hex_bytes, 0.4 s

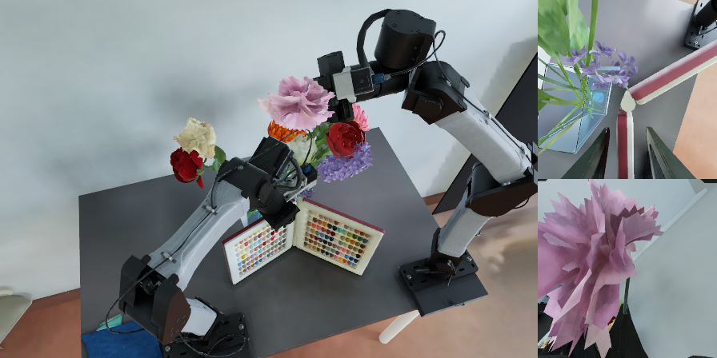R 24 410 426, -94 -2 -33, -22 -69 68, 0. L 34 777 444, 36 91 22, 56 -1 -83, 48. Camera 1001, 0 82 57, 100 0 0

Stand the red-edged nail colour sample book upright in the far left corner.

800800800800800800FEE7F97FC83080A80D804FFF
